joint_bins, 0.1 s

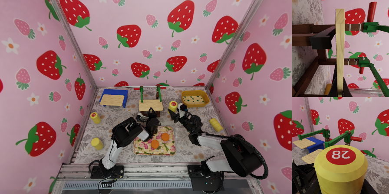R joints 24 80 21 58 -9 0, 349 -125 204, 85 53 0, 53 -85 0, 56. L joints -51 124 52 67 -53 -92, 402 21 115, 100 4 -5, 5 -3 100, 6. Camera -116 63 893, 64 0 -77, -1 -100 0

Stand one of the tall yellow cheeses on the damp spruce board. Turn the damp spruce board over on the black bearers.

128 128 128 128 128 128 122 129 125 130 117 129 122 10
